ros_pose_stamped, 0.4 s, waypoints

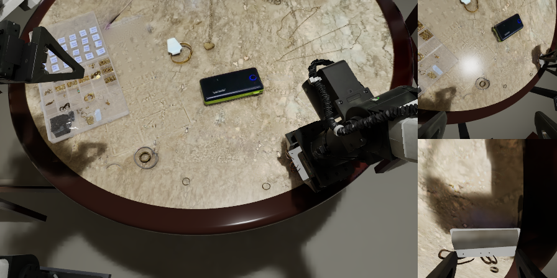R 270 -130 29, 13 23 -97, -85 -48 -23, 64. L 297 263 244, 32 -47 -82, -24 -88 41, 94. Camera 42 -13 568, 44 11 -89, 10 -99 -7
right_pose: {position: {x: 0.2698, y: -0.1302, z: 0.0292}, orientation: {x: -0.860, y: 0.493, z: -0.001, w: 0.132}}
right_gripper: {position: 0.0636}
left_pose: {position: {x: 0.2971, y: 0.2630, z: 0.2438}, orientation: {x: 0.951, y: -0.083, z: 0.186, w: 0.232}}
left_gripper: {position: 0.0940}

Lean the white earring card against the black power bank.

right_pose: {position: {x: 0.2858, y: -0.1058, z: 0.0611}, orientation: {x: -0.884, y: 0.388, z: -0.044, w: 0.257}}
right_gripper: {position: 0.0607}
left_pose: {position: {x: 0.3104, y: 0.2066, z: 0.2192}, orientation: {x: 0.907, y: -0.143, z: 0.171, w: 0.358}}
